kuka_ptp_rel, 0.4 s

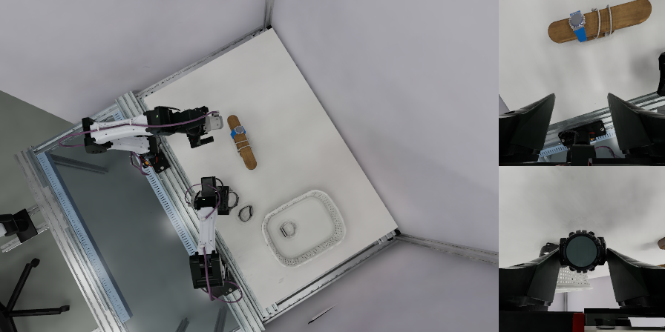R joints 64 100 62 -49 9 -85, 188 -56 50, 17 -1 -98, 51 86 8, 70. L joints -21 66 67 -58 -1 0, 243 217 214, 53 -19 -83, -34 -94 0, 84. Camera 246 -106 1397, 7 10 -99, 86 -51 1

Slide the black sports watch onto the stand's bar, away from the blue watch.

R: PTP_REL {A1 -9.40, A2 -0.76, A3 0.91, A4 3.33, A5 -9.97, A6 2.88}
R: GRIP(55.6)
L: GRIP(85.0)
